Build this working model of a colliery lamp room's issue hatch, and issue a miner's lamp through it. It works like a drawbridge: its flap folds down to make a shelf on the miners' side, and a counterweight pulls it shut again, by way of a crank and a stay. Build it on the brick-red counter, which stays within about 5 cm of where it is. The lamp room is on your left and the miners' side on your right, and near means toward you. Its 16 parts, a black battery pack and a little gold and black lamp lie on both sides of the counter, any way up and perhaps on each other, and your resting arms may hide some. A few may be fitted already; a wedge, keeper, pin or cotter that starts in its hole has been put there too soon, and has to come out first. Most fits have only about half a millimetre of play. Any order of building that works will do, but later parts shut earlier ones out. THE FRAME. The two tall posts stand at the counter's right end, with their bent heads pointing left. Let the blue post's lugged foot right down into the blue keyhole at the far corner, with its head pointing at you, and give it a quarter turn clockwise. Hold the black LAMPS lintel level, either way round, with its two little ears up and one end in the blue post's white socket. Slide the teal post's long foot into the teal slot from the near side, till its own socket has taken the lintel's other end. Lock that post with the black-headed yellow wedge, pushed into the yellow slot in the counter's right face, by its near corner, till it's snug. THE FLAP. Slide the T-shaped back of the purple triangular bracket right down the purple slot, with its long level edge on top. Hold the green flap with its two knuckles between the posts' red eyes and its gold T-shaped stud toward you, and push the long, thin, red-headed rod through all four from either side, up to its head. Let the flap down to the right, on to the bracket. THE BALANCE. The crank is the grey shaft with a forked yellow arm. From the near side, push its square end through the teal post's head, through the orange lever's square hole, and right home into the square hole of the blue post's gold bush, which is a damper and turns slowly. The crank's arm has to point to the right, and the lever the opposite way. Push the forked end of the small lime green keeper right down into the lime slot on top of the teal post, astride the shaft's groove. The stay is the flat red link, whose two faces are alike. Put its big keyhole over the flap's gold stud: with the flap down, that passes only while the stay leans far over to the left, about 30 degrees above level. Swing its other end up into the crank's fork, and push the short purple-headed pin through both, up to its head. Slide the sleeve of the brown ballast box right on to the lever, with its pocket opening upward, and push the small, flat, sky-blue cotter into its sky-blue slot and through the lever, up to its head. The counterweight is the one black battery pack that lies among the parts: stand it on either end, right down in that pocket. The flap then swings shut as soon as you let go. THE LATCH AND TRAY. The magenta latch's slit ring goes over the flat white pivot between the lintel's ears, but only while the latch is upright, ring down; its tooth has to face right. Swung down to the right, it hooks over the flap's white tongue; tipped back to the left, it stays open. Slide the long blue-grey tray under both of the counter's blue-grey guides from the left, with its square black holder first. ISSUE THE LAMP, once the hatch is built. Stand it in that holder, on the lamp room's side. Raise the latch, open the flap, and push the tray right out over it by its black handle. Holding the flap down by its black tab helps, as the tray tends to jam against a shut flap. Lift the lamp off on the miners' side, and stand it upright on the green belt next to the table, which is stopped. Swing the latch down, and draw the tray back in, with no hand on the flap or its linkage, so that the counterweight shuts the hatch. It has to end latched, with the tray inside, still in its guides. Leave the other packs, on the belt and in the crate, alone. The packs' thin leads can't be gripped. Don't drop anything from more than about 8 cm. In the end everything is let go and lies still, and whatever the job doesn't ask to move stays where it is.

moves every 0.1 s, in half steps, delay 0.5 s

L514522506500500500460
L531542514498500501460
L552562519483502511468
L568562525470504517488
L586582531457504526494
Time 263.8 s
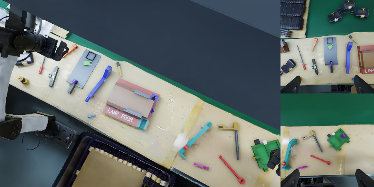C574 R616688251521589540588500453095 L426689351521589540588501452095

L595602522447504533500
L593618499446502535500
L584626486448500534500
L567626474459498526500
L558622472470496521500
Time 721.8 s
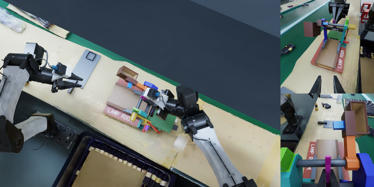C574 R505716307419549534539500592008 L446709320591541492490501400023

R500496500
R500496500
R500496500
R500496500
R500496500
R499496498
R500496500
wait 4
R500498500500500500516 L493510504495490507500
R500502500500500500516 L484518508492478515500
R500500500500500500514 L475532512486466527519
R497492504506498504500 L466540521485456534519
R504482500507498505500 L460552528480446541510
R514474497507496505500 L455562535475440545500
R529462490507496505500 L450570540474434546500
R540448485510496506500 L448572543474432548500
R551436473513502509500 L445576542475430550500
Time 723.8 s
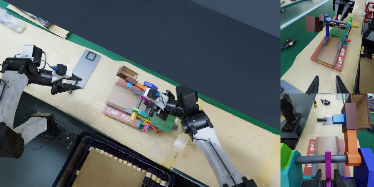C574 R506719306422552534541502591023 L444711319588547499501496400041

R556432459514504511500 L444576545478428551500
R563436438513512514500 L441580549482426549500
R570438428513520514500 L440580550483424548500
R587446413514532515500 L440574551487428546500
R599446412519542515500 L445566551492434544500
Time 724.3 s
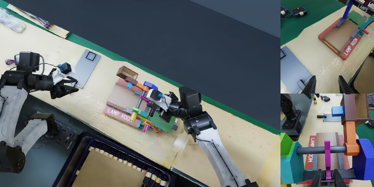C574 R512717304423554534542503591023 L437724322569571515537483409041

R599458420519544515500 L449558551496440538500
R592468433520542515500 L454556547497446535500
R574480451518534514500 L459546544501452530500
R561492461514528511500 L465542542504456527500
R549492472513522509500 L474522537510468520500
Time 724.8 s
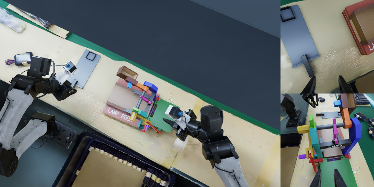C574 R529712284428552547556503583023 L429739325538590520570486430041

R540492478512518510500 L481508534511478513500
R525488488511512508500 L488498530512486507500
R511486499508506507500 L493496526513490505500
R501484506507502505500 L494496525512492505500
R500484509509500505500 L494496523511492504500
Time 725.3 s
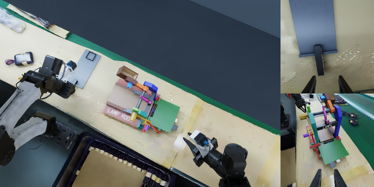C574 R544712270440546565574501568023 L423751327516597517587494450041

R500484509509500505500 L495496518509496505500
R500484509509500505500 L497498512505496502500
R500482509509500505500 L499498507
R499482507508498503500
R498486505506498504500
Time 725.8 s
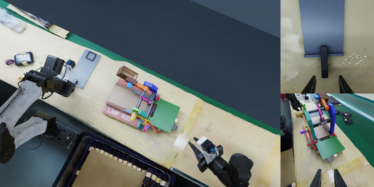C574 R548713267443545569577501564023 L422751329513597520589497454041

R496490502
R496494500
hold
hold
hold
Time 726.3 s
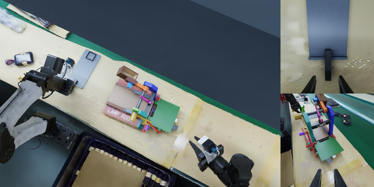C574 R548712268443542570578501563023 L421751331512597523590500456041

hold
L503510501502502499500
L504520505
L505530506
L504536509
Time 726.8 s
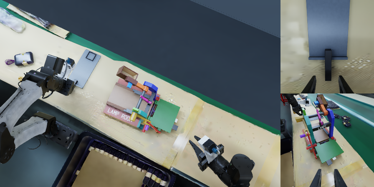C574 R548711269442540571577501563023 L421751331512597523590500456041

L505532511
L506526513
L506522513
L505520511
L504518507
L503514505
L502510504
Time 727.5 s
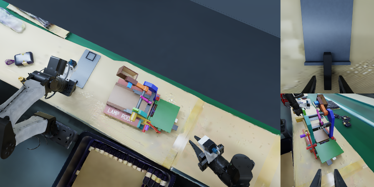C574 R548711269442540571577501563023 L422757332512597522589499455041

L499506503
L500506500
L499506498
L498506496
L498504496
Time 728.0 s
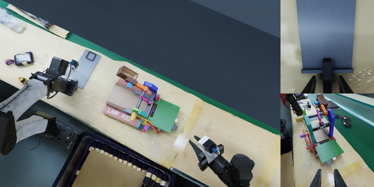C574 R548711269442540570577501563023 L423759333512596523589500455041

hold
hold
hold
L500500500500500500460
L498500501500500500460
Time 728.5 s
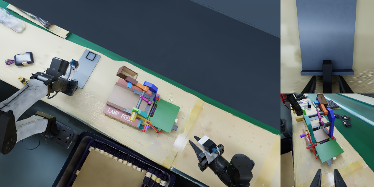C574 R548711268442541570577501563023 L423760333512596524589499455041

L500500500500500500481
L500500500500500500487
L500500500500500500487
L500500500500500500487
hold
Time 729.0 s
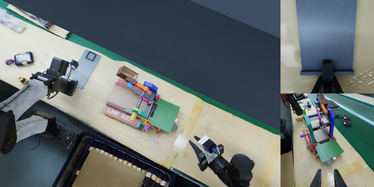C574 R548711268442541570577501563023 L423760333512596524590500455014

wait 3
L500476500
L499450498
L501426502500514500490
L505410506503524501490
L508404507503544501490
L509406500499558503490
L512408497497574504490
L517412494497586504490
L519428493495594503490
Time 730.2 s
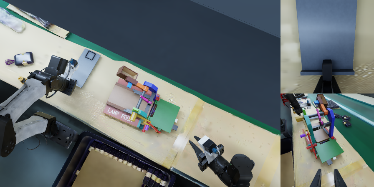C574 R548711268442541570577501563023 L423752334512596524588500452014

L519440489495596503490
L519458489495598503490
L522468489496598500490
L522484491497598499490
L523494493496596497490
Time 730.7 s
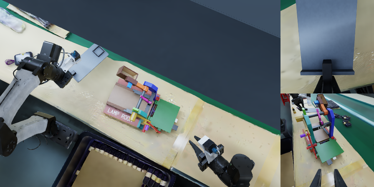C574 R548711268442541570577501563023 L425735337518597519563503422014

L522504494498588496490
L523510498499582494490
L521514498501572493490
L523516502501566493490
L525514501503556492490
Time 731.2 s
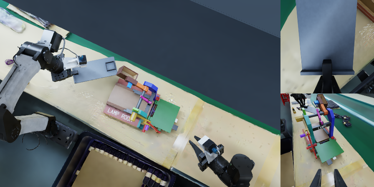C574 R548711268442541570577501563023 L427732337520598504512501401014

L527514500500546491490
L527510496500532491490
L529510490498520492490
L531510485498512492490
L529512481496508493490
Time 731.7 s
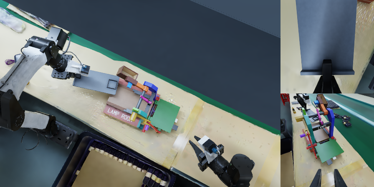C574 R548711268442541570577501563023 L429738338519598494472499404014

L529510481495504494490
L527508482495502494490
L530506483495500494490
L530508479493498495490
L530508479493498495490
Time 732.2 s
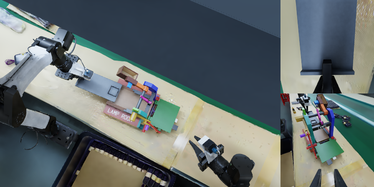C574 R548711268442541570577501563023 L433741338518598494459502409014

L530508479493498495490
L523504482493496495490
L515502486493498495490
L508500489494498496490
L506500490494498496490
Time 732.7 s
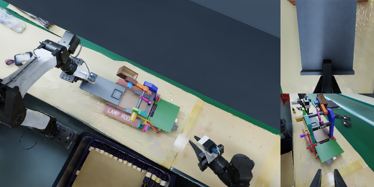C574 R548711268442541570577501563023 L437743336519598494458503409014

L505500488494498496490
L505500488492498497490
L505500488494500496490
L504498489494500496490
L503498492
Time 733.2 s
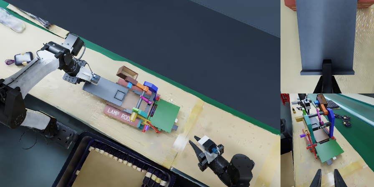C574 R548711268442541570577501563023 L439744336520598494458503409014

L501498493
L500498496
hold
hold
hold
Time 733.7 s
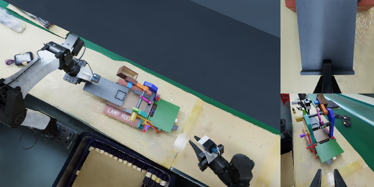C574 R548711268442541570577501563023 L440744335521597492459502409014

hold
hold
L504502503
L507506501
L511510499503500501490
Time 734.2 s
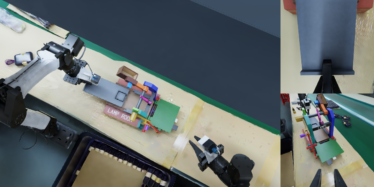C574 R548711268442541570577501563023 L440744334522597491459500409014

L513514500
L509512500
L504510505
L506506504
L512506501
L514508497
L516508497
L514508497502498499490
L515508499
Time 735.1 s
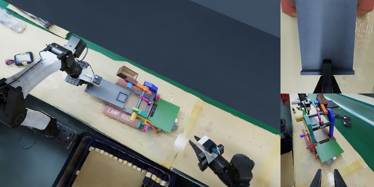C574 R548711268442541570577501563023 L442745333522597491459501409014

L517508498
L519508498
L525508492501498497490
L529508490498498496490
L531508487
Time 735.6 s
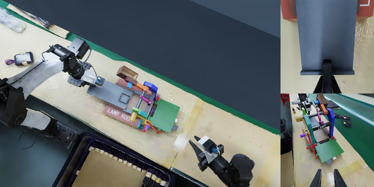C574 R548711268442541570577501563023 L444745332522597491458501409014

L531506487
L528504489
L519504493
L518502496
L518502496
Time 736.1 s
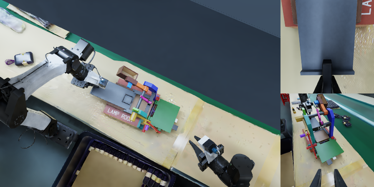C574 R548711268442541570577501563023 L449746330523597491458501409014

L522502494501500497490
L522500494
L519500498
L513500498
L510500502
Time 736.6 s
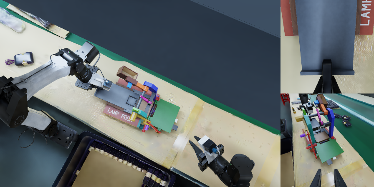C574 R548711268442541570577501563023 L452746328523597490459500409014

L508500503
L508500503
L508500503
L506498504
L505498502
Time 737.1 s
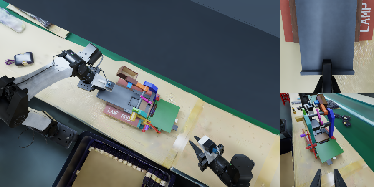C574 R548711268442541570577501563023 L454747327524597490459500409014

L504498503
L504498503
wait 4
L499500503500500500516
L499500503501500502516
L499500503503500501514
hold
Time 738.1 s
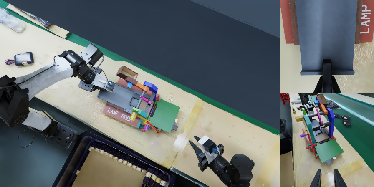C574 R548711268442541570577501563023 L455747327524597490459501409014

L495490503
L490478503
L485460505
L481444507
L461440506
L444442505
L413452505499502503540
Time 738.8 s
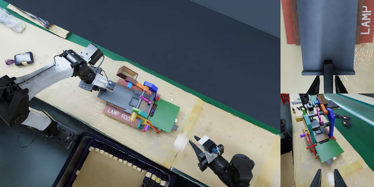C574 R548711268442541570577501563023 L456746328524596490459501409029

L394460505499504503540
L368470517500500509539
L357474525500500513519
L361484534501488533510
L367494538500476551500
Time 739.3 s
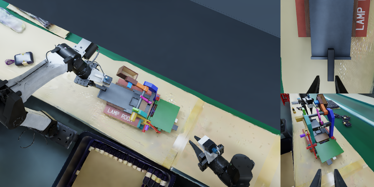C574 R548711268442541570577501563023 L450737331525596492461502408047

L371512545498466565500
L364524553497456571500
L347534566498448574500
L341534575502444577500
L336538582504446576500
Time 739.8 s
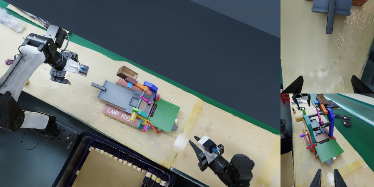C574 R548711268442541570577501563023 L426732339516599496472501404086

L334542588506448575500
L348538581507460561500
L363532571508472547500
L394518552507484532500
L416510539506494522500
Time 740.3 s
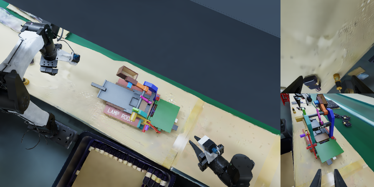C574 R548711268442541570577501563023 L402739353478597491502491400086

L434508528503498514500
L443512524499502512500
L443514524496502511500
L443516521495504509500
L457510512495504509500
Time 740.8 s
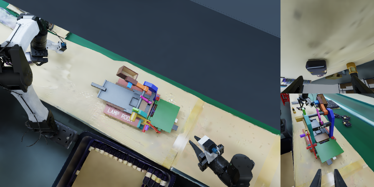C574 R548711268442541570577501563023 L380747366458590487524497403086

L469504504495504509500
L479500499495504509500
L482500495495502507500
L482500495495502507500
L482500495495502507500
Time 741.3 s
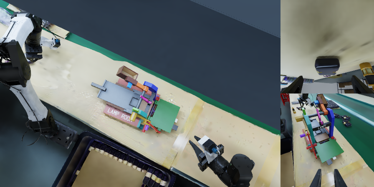C574 R548711268442541570577501563023 L372750371457589488525499403086

L484500494496502506500
L488500495
L493500495
L498500496
L500502496
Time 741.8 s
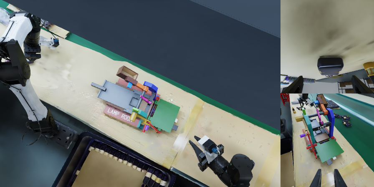C574 R548711268442541570577501563023 L371750372455589488523499403086

L500502496
L502502495
L502502495
hold
hold
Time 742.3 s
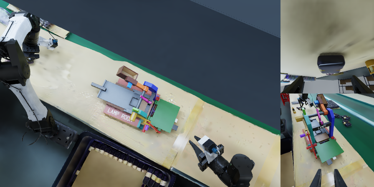C574 R548711268442541570577501563023 L370750372453588488522499403086

hold
L501496502
L501496502
hold
hold
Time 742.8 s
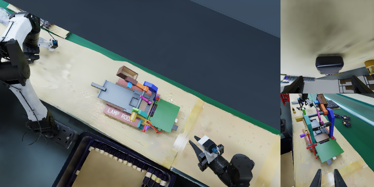C574 R548711268442541570577501563023 L370751371453588487522498403086

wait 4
L496508497
L492516493504500500500
L488526490
L486528494
L485520505506502499500
L486518509507502501500
L487518506
L490518503
L493516504
L493514504
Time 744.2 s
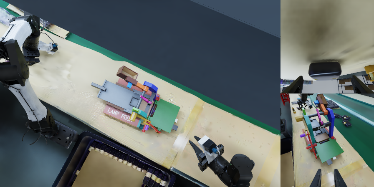C574 R548711268442541570577501563023 L368755368454588487523498403086

L496510502
L497510499
L499510498
L499508498
L499508498
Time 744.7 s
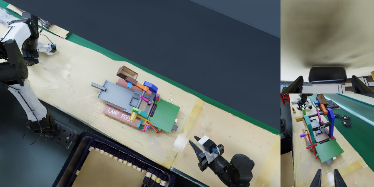C574 R548711268442541570577501563023 L366758369453588489523500403086

L499508498
L499508498
L499506498
L499506498
L501506497
L501506497
